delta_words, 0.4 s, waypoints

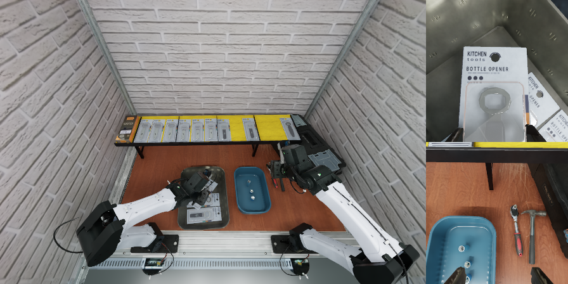R 289 649 392, -3 75 66, 100 -1 5, 60. L -44 805 336, 29 85 43, 83 0 -56, 49. Camera 886, 1 78 63, 100 -1 0

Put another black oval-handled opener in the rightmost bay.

R right 0 tipaway 0 close 1 L left 4 up 1 near 6 tipaway 3 ccw 26 tipright 1 close 3
